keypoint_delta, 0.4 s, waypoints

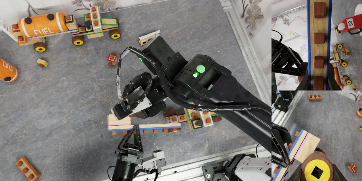R -19 529 102, -64 74 -22, -51 -20 84, 51. L -5 586 40, 23 0 97, -26 96 7, 31. Camera 759, 0 96 27, 100 0 0

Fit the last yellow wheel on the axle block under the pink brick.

R498508501479492533521508465 L500500501507470498491530502
